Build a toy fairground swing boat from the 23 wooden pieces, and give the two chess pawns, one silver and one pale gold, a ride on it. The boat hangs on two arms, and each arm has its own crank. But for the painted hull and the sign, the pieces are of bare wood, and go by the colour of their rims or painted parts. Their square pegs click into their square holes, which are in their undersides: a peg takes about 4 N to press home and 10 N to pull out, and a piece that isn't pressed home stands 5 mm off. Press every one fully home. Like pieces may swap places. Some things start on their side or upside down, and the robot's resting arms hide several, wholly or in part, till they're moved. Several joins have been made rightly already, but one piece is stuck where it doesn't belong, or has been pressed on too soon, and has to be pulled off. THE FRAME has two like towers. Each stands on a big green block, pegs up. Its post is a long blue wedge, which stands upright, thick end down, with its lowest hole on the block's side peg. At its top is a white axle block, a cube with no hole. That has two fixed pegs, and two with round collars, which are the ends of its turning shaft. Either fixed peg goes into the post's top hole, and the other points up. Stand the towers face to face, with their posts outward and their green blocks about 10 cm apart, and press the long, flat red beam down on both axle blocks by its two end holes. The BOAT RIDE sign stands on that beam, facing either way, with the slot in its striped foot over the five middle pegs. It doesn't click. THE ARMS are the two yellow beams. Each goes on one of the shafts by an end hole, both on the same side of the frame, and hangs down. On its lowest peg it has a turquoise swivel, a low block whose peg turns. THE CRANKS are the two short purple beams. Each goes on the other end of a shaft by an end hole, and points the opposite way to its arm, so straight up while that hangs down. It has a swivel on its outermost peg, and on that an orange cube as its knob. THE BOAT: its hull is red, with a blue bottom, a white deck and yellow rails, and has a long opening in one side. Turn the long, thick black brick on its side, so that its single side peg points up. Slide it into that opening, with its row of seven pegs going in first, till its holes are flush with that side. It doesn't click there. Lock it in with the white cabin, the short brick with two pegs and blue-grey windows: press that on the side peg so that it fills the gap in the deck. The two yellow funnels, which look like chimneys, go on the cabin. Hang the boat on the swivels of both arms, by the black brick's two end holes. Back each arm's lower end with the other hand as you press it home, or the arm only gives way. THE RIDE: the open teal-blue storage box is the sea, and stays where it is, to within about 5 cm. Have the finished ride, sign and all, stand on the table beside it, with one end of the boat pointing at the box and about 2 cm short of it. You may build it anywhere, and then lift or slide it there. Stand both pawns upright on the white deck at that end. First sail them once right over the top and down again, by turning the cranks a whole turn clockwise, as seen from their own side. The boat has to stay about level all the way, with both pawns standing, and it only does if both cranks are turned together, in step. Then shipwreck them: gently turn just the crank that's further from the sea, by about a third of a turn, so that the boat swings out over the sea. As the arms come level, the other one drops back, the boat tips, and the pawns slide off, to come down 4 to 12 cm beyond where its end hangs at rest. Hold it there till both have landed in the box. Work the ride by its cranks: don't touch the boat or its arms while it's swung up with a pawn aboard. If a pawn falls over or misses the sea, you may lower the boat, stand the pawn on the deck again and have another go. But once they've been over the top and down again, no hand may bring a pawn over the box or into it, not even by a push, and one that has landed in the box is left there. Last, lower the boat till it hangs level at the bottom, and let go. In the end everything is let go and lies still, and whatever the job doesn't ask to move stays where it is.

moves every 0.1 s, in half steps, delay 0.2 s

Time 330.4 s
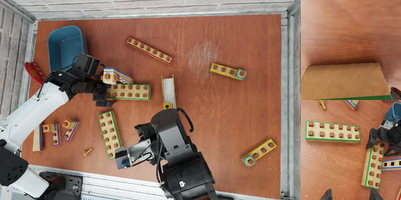C579 R472627238430570514482464592046 L436673280533594500506498600093

L490500495498498506500
L490500497498498506500
L490500497498498506500
R494498498496508500540 L486486497498500506500
R488498495494516498540 L482470497498500506500
R478502493488530497529 L480440495499502510500
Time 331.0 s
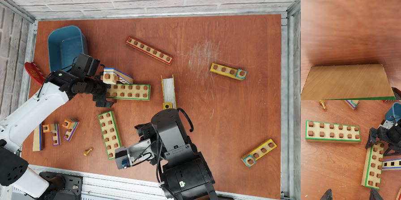C579 R472627238430570514482464592046 L436673279532595499506499600093

R469506490486538495508 L480412497503506512500
R478500493490534497500 L482416501505506510500
R480500501490542497500 L472430494507516518500
R478502503490548495500 L463452484506526528500
R470510498486554493500 L446468477504536536500
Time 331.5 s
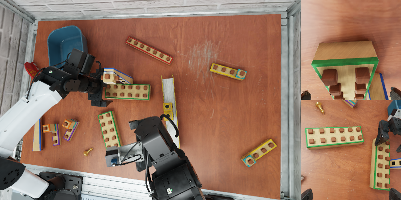C579 R467629236433573515492472596093 L436664280532595499508498600093

R468512498486558493500 L434468478507542540500
R470514504486562495500 L424470475505546540500
R470520506486564495500 L418468473503548540500
R470528508484564493500 L410468474500550538500
R470532508482564493500 L404470472498550538500
